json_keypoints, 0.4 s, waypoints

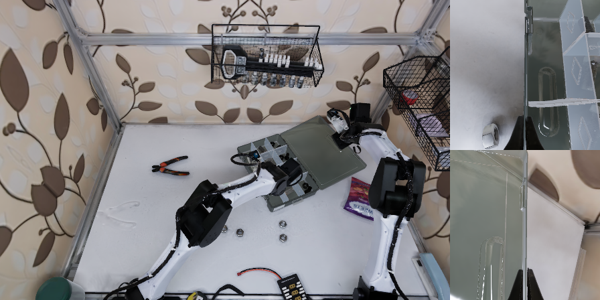R 595 -380 83, 61 -9 -78, 37 -85 38, 4. L 408 -37 47, 58 22 -78, 41 -91 5, 2. Camera -121 64 881, 63 2 -78, 1 -100 -1
{"right": {"points": [521.2, -369.4, 177.1, 590.4, -370.2, 78.3, 599.1, -390.4, 87.5]}, "left": {"points": [338.8, -63.2, 141.1, 413.0, -47.0, 47.6, 403.9, -26.7, 46.5]}}

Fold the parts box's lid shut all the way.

{"right": {"points": [497.2, -325.3, 243.7, 579.2, -341.2, 157.0, 585.8, -356.3, 168.3]}, "left": {"points": [339.2, -65.4, 142.0, 414.3, -51.2, 49.0, 405.9, -33.1, 47.2]}}
